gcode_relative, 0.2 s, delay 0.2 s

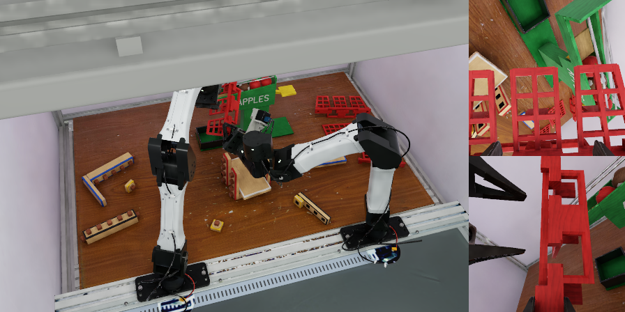R 300 67 259, 98 20 -7, 9 -71 -70, 21. L 384 85 312, 40 -35 -85, 79 -34 51, 65. Camera -598 311 1164, 65 -19 -74, -27 -96 1

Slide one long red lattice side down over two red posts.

T1 G91 G1 X0.0 Y0.0 Z0.0 A0.0 B0.0 C0.0 S0.0
T2 G91 G1 X0.2 Y-0.5 Z0.2 A-0.2 B0.0 C-0.3 S66.2
